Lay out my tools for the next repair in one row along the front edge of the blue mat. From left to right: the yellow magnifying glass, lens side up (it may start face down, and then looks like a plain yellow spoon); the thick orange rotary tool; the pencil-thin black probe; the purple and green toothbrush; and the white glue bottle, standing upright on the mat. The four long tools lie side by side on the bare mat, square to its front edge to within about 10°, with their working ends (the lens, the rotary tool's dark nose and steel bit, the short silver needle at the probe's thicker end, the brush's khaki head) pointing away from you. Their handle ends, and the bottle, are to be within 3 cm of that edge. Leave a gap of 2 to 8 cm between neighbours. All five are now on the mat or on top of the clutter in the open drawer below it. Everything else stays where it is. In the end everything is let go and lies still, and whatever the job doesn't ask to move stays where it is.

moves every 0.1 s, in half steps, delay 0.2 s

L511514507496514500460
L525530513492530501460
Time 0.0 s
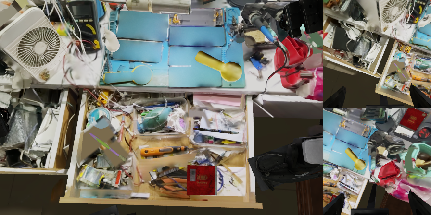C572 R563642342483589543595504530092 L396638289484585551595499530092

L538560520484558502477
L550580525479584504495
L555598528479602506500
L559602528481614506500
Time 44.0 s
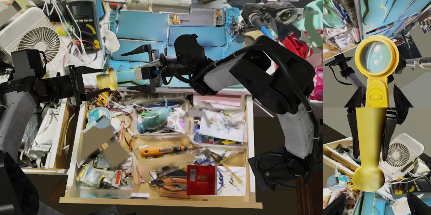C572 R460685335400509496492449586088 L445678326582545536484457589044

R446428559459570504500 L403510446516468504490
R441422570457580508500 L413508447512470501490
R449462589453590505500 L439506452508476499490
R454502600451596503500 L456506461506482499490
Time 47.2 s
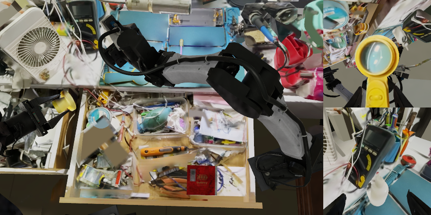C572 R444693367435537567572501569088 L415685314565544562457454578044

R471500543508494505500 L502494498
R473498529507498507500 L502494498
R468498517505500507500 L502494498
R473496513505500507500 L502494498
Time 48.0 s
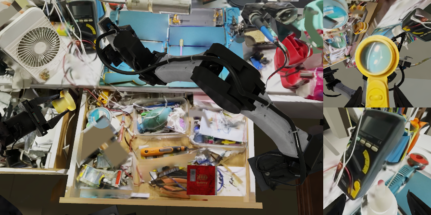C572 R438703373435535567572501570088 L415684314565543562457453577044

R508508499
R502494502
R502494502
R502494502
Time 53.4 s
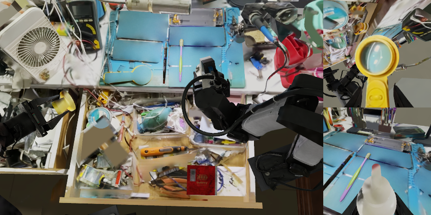C572 R512703340478538590597498525044 L415685313565543563458452577044

R502504496502504504500
R502500496
R506500501
R506500501
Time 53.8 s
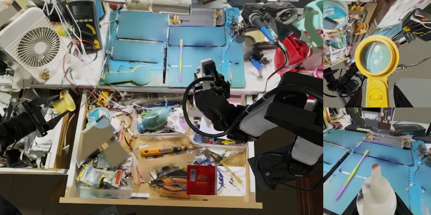C572 R512705341478537590597499524044 L415685313565543563458452577044

R506500501
R506500501
R506500501
R506500501
R506500501
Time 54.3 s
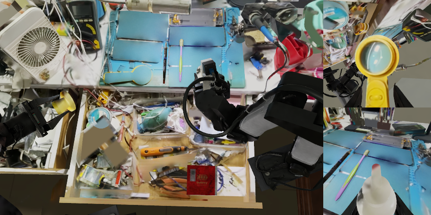C572 R513705341478537590597500523044 L415685313565543562457453577044

R506500501
R504500500
hold
hold
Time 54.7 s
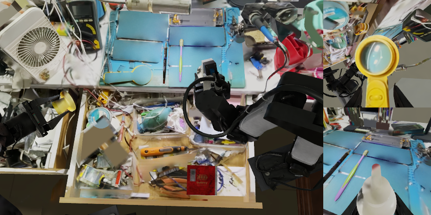C572 R513705341479537591597500522044 L415685313565543562457453577044

hold
R502500500502500500540 L506490521506508517490
R502500500502500500540 L512482543514516536490
R502500500500498498521 L533490556518532558490
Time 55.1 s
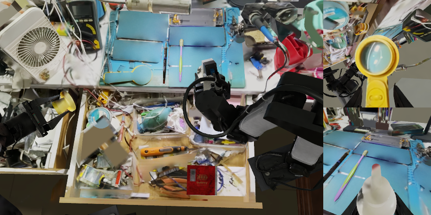C572 R513705341480536591598500522053 L415685313565543562458453577044

L554500560523544573490
R501482490 L564514561527552587490
R504464482 L562522565532556596490
R506430464504498504500 L557522572538558598490
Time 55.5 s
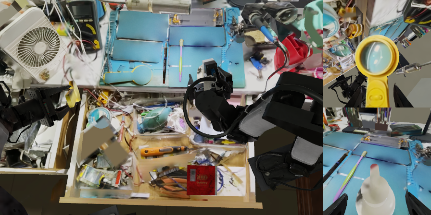C572 R514706341481537591598499521083 L423684320565554554485439578044

R509408451505498511500 L554522578540560601490
R528410441508500517500 L551520590544560601490
R545416436512502523500 L546516601550560604490
R572442463510512521500 L529516608550558606490
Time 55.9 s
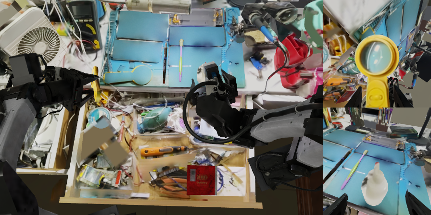C572 R516697333480538590597495524083 L438689329554571544538432563044

R589458491510522519500 L515514612549554608490
R571452533505524513500 L498512614545548607490
R546438565499522506500 L486510613543544607490
R525456569492518497500 L479512602536534596490
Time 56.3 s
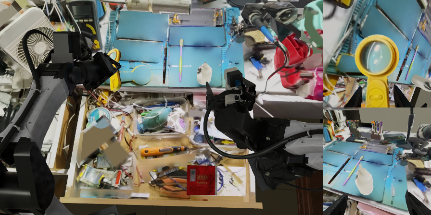C572 R526688328481532593598502519083 L449696342534583545582451529044

R504470559488508495500 L475514592531526586490
R496490538489500493500 L471538551518516564490
R492492523492496497500 L470560517505508549490
R491494505500496504500 L461550506503500532490
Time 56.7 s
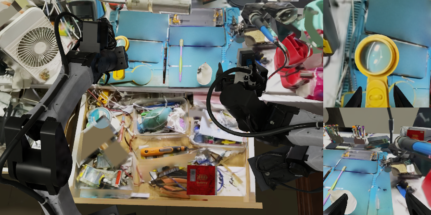C572 R534684337496535594600499504083 L450704355511585552599485504044

R499504494502498504500 L454542501502494524490
R501504494 L472524503501496514490
R505506494 L488512503501498506490
L488506503502496504490
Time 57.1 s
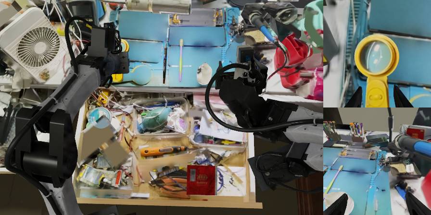C572 R534685338497537593600498504083 L447712356503585552600497499044

L488502503502494504490
L486502503501494506490
L486502503501494506490
R496496500 L488500503501494506490
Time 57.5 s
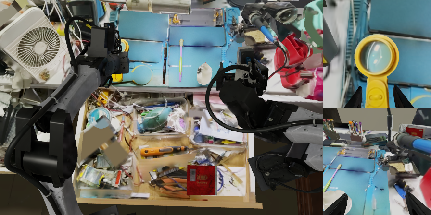C572 R535685338498537593600497503083 L447712356503585553600497499044

R496496500 L488502503501494506490
L486500503501494506490
L486500503501494506490
L488502503501494506490
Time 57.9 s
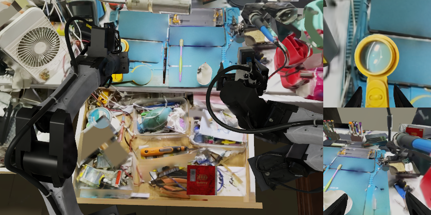C572 R535685338497536593600498503083 L447712356503585553600497499044

L488500503501494506490
L486500503501494506490
L486500503501494506490
L488500503501494506490
L488500503501494506490
L486500503501494506490
L486500503501494506532
L488500503501494506532
L488500503501494506526
L486500503501494506500
L486500503501494506500
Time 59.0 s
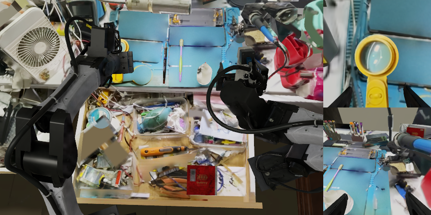C572 R535685338497536593600499504083 L447712356503585553600497499074

L488500503501494506500
L486500503501494506500
L486500503501494506500
L480436514509490507500
L475372526517484508500
L509340511519502506500
L542316500524520500500
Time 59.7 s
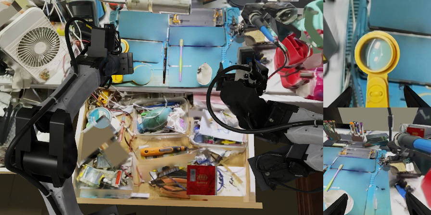C572 R535685338497536593600499504083 L447712354503587549600497499074

L553378435508546503500
L558454381493570507500
L565504358493588509500
L570522364501598510500
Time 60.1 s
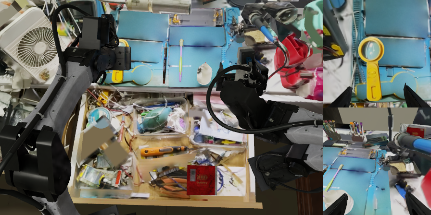C572 R535685338497536593600499504083 L450695349509586550599497487074

L574516369510604505500
L574510365512606503500
L573518359514606501500
L573530361514606497500
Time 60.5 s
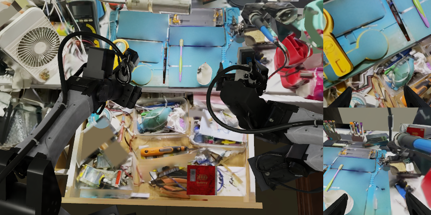C572 R535685338497536593600499504083 L460702324528589535582496444074

L569546360517602496500
L566554364517600492500
L554574381513584493500
L544590400507568495500
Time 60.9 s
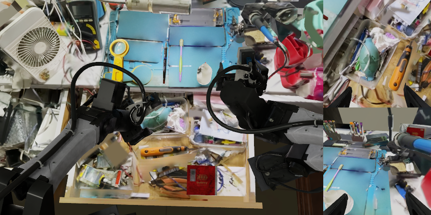C572 R535685338497536593600499504083 L470711300545588517543495410074

L531584433504546498500
L517578451498528502500
L510546477502514502500
L505526486502508502500
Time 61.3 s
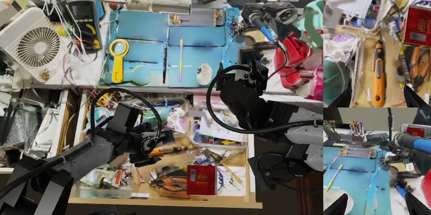C572 R535685338497536593600499504083 L476724286552585503511497401074

L494512497502500502500
L485508507502496502500
L485508505
L490508503
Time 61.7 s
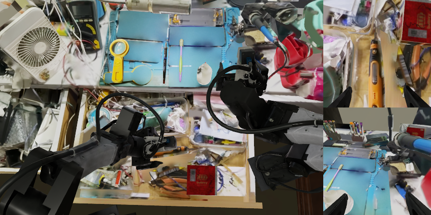C572 R535685338497536593600499504083 L477728285553585502507497400074

L492508499
L494508499
L494506499
L492506499
L494506499
L494506499
L494506499
L492506499
L494506499
L494506499
L494506499
L504524498499496506484
L512542497499496506484
